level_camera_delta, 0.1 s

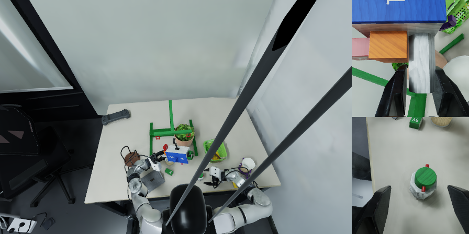R 165 958 309, -80 58 18, 19 -4 98, 66. L -65 881 423, 86 1 51, 24 88 -42, 24. Camera 1023, -1 78 62, 100 1 0

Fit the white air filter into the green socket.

R502506504504514520501 L500500500500500500476
